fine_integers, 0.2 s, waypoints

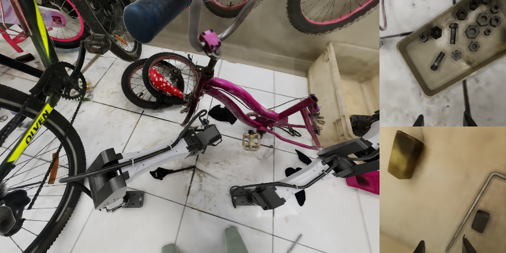R 319 -840 108, 30 -43 -85, -90 16 -40, 32. L 259 -44 85, 41 -8 -91, -41 -91 -11, 34. Camera 50 -2 715, 42 -2 -91, -2 -100 1
31885,-83970,10774,18369,-23692,8540,3212,25897,-4430,8538,-29801,6756,-6634,3399

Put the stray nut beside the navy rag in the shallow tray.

31694,-83880,17941,18996,-21782,10327,3284,24015,-719,11432,-29584,6022,-7683,4024
